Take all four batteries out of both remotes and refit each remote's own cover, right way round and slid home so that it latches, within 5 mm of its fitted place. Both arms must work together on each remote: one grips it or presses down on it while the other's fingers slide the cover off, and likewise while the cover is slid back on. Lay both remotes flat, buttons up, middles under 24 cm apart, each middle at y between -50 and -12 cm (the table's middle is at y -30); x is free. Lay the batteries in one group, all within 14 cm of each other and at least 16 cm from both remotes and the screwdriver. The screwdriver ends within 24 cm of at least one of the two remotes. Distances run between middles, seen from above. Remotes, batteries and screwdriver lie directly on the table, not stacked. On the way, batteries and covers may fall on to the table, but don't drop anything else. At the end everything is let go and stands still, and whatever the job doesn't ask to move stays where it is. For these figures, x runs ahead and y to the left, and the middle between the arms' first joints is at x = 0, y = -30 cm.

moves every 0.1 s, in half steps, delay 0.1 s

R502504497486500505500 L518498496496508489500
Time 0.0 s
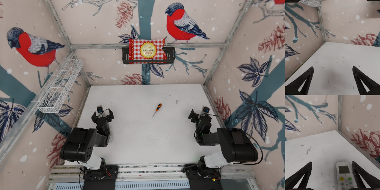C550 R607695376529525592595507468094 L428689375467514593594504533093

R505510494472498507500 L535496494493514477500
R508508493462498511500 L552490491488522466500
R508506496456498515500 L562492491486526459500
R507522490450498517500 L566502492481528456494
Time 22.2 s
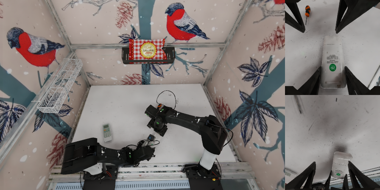C550 R524704341492600505582510443076 L516711320551565557577495437054

R532540471487504480500 L492528511506492509490
R533544473487502480500 L494524511505492506490
R535544471487498478500 L494516511505492504490
R536550469485498476500 L494518511505492504490
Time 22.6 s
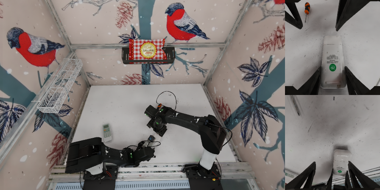C550 R523705342492599506579510439076 L515714320548566558577498437054

R539552469485498476500 L492520511505492504490
R539552469487498478500 L490522510505492504490
R540546467487496478492 L488520509505494504490
R540540467487496478492 L487516510505494504490
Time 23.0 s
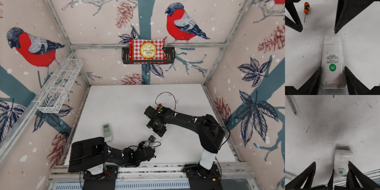C550 R523707342492600505578509439074 L516715321549565558578498437054

R539538469487496478495 L484518508504494505490
R540538467487496478500 L482518507502492507490
R540538467487496478500 L481520508502492507490
R540536467487496478500 L482518507502494507490
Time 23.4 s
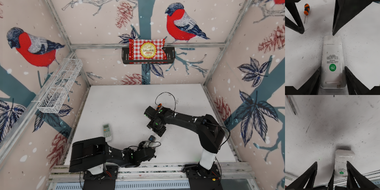C550 R523708342492600505578509439068 L516715321549564559578498437054

R537530471487496480500 L486510505502494504490
R528516479491498486500 L495502504
R518506489496498492500 L498500503500498500514
R509502494
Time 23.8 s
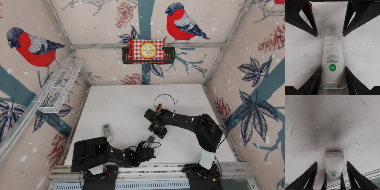C550 R526712339500600500579501439068 L515717322546565561579501439055

R505502496
L500504497497500500490
L498504496499500502490
L500504497499500502494
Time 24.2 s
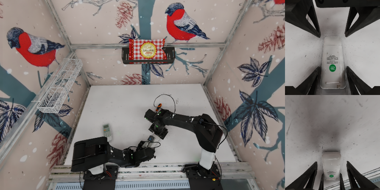C550 R528712338501600500580499440068 L515717322546564561579500439060

L498504499
L498504499
L498504499
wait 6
R494504498500498500516
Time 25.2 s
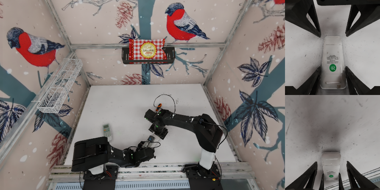C550 R528712338501600500580499440068 L515717322546564561580501439058

R491510496500498500516
R492512494500498500509
R495518496
R499522502
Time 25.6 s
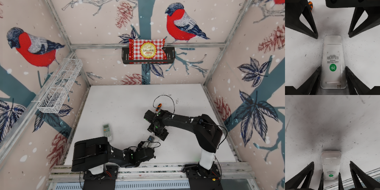C550 R527713337501600500581499441084 L514717322546565561580501439058

R499522502
R498522503
R498522503
R498518503
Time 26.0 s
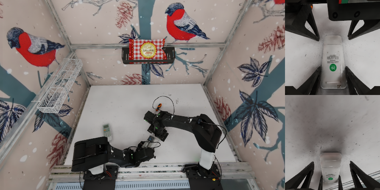C550 R527715337501600500581499441084 L514717322546565561580501439058

R499514502
R499510502500500500484
R499508502500500500484
R499506502498500499491
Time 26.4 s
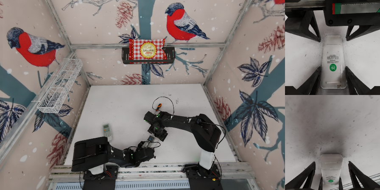C550 R527716337501600500581499441073 L514717322546565561580501439058

R499506502
R499506502
hold
R498498503
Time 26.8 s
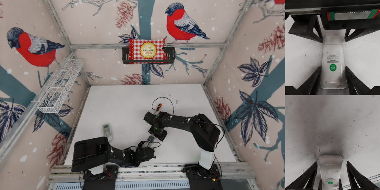C550 R527717337502600499581498441068 L514717322546565561580501439058

R498496503
R498496503
R496496505
R496496505
R496496505
R496496505
R498498503
hold
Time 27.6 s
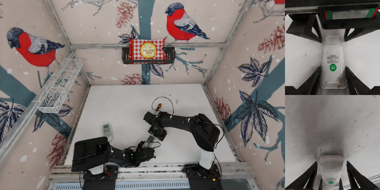C550 R527717337502600500581498441068 L514717322546565561580501439058

hold
hold
R500500500500500500476 L501498498500500500482
R498500499500500500476 L501498498500500500482
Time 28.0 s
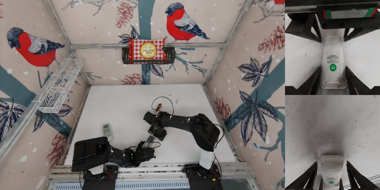C550 R526717337502600500581499441063 L514717322546565561580501439056

R498500499500500500487 L500500500500500500486
R500500500500502500491 L500500500500500500486
R500500500500502500491 L501500498500502500486
R500500500500502500491
R502500504503502500490 L498504496496500502490
R503500510 L496508495492500504490
R508500513505500496490 L496508495494500505490
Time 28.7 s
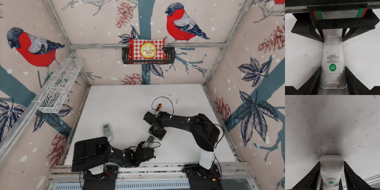C550 R527717337502600500581498441054 L514717322546565561580501440054

R509500514506500495490 L495508494495502504490
R511500518509500494490 L495508494495502504490
R514500521512500491490 L495508494495502504490
R518500526513500492490 L495508494495502504490
